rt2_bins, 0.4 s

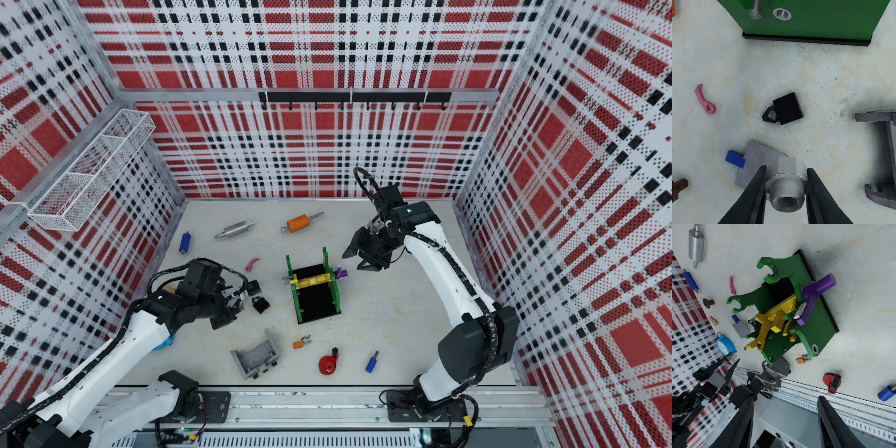R 290 -118 241, 10 56 -83, -27 -78 -56, 46. L 224 195 124, 42 -28 -86, -86 -42 -28, 27. Camera -124 -71 879, 65 0 -76, 0 -100 0

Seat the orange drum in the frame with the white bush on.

0 122 168 136 149 179 126 113 131 115 149 129 83 93 255
